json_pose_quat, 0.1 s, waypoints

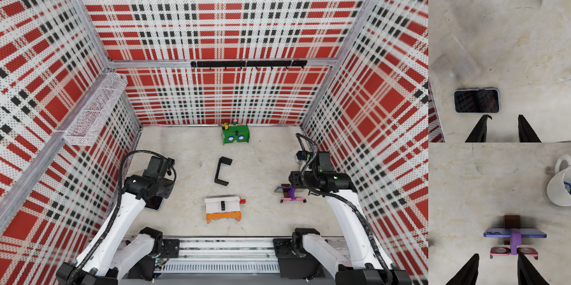R 236 -303 191, 49 1 -87, 2 -100 -1, 39. L 215 272 181, 46 5 -89, -30 -93 -21, 36. Camera -122 51 885, 63 0 -77, 0 -100 0
{"right": {"position": [0.236, -0.303, 0.191], "rotation": [0.006, -0.967, -0.006, -0.255], "gripper": 0.039}, "left": {"position": [0.215, 0.272, 0.181], "rotation": [0.069, -0.956, 0.172, -0.227], "gripper": 0.036}}

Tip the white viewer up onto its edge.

{"right": {"position": [0.236, -0.303, 0.192], "rotation": [0.004, -0.968, -0.007, -0.250]}, "left": {"position": [0.235, 0.301, 0.189], "rotation": [-0.001, -0.968, 0.006, -0.252]}}
